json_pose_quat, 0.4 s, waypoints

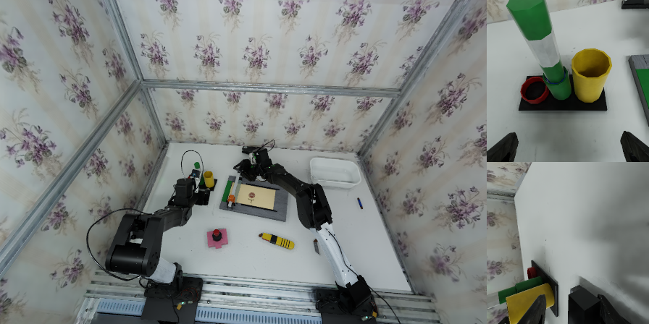R 532 121 48, 34 75 -57, -6 -59 -81, 44. L 384 293 84, 82 -3 -57, -10 -99 -9, 94. Camera -127 58 889, 65 4 -76, 7 -100 1
{"right": {"position": [0.532, 0.121, 0.048], "rotation": [0.442, -0.879, 0.108, -0.142], "gripper": 0.044}, "left": {"position": [0.384, 0.293, 0.084], "rotation": [0.018, -0.884, 0.067, -0.461], "gripper": 0.094}}

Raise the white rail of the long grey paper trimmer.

{"right": {"position": [0.523, 0.123, 0.086], "rotation": [0.419, -0.888, 0.029, -0.187]}}
